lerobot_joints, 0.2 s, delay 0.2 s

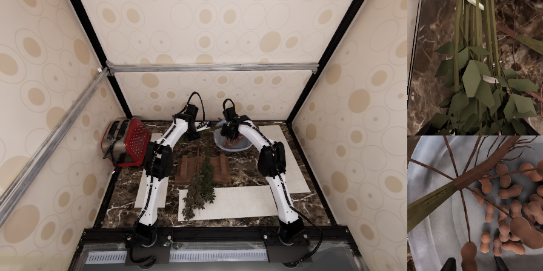R joints 24 142 133 -55 3 40, 545 -86 90, 43 12 -90, -26 -94 -24, 35. L joints -22 136 126 -53 1 56, 539 116 116, 41 -15 -90, -89 -28 -36, 72. Camera -127 67 896, 64 -1 -77, -1 -100 0
{"right_j1.pos": 23.9, "right_j2.pos": 142.5, "right_j3.pos": 132.7, "right_j4.pos": -54.6, "right_j5.pos": 3.4, "right_j6.pos": 39.8, "right_grip.pos": 37, "left_j1.pos": -21.9, "left_j2.pos": 135.5, "left_j3.pos": 125.7, "left_j4.pos": -53.3, "left_j5.pos": 0.6, "left_j6.pos": 56.2, "left_grip.pos": 76}

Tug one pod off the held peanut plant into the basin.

{"right_j1.pos": 24.0, "right_j2.pos": 142.9, "right_j3.pos": 134.1, "right_j4.pos": -54.2, "right_j5.pos": 2.9, "right_j6.pos": 39.0, "right_grip.pos": 37, "left_j1.pos": -21.9, "left_j2.pos": 135.7, "left_j3.pos": 125.7, "left_j4.pos": -53.5, "left_j5.pos": 0.4, "left_j6.pos": 56.1, "left_grip.pos": 33}
